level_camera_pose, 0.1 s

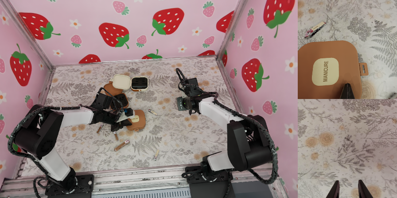R 163 757 481, -9 85 52, 99 0 17, 29. L -118 807 388, 73 68 6, 8 0 -100, 0. Camera 849, -2 83 56, 100 2 0
R541689370491585552599500517029 L470702347573568506508500400000

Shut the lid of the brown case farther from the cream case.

R540689371491585552599500517029 L470702347572569506509500400000
